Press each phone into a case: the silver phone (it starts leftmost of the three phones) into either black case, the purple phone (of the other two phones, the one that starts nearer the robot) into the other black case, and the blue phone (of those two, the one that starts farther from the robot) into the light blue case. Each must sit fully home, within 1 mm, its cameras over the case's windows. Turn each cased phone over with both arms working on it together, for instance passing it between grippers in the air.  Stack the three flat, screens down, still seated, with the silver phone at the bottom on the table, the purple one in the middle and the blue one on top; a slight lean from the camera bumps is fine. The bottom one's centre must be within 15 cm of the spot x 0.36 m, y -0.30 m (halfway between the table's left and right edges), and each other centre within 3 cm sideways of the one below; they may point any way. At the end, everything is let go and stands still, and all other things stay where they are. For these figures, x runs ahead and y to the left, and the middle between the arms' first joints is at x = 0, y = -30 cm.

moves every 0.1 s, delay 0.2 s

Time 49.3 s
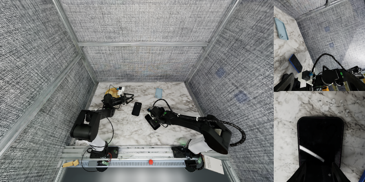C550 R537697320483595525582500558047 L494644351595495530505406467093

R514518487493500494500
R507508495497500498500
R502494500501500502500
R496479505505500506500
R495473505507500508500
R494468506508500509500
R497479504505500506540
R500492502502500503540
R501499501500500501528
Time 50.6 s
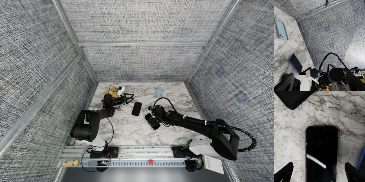C550 R535689322475592531582502558093 L494644351595495530505406467093

R501501500
R501504499499500500500
R503512498497501497500
R505520497495501495500
R506525496494501494500
R507525495494501494500
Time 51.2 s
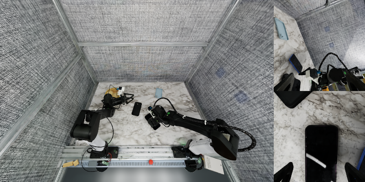C550 R536692321478593528582501558093 L494644351595495530505406467093

R505518496496501496500
R504514497497501497500
R502509499
R502506500
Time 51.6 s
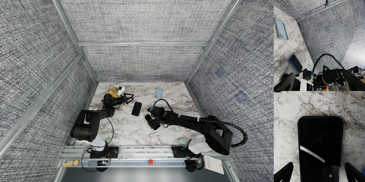C550 R537697320482595525582500557093 L494644351595495530505406467093

R502505500
R502504500
R502504499
R502504499
R502504499
R501503500
hold
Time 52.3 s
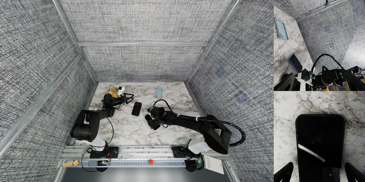C550 R537698320483596524582500557093 L494644351595495530505406467093

hold
hold
hold
R500500500500500500460
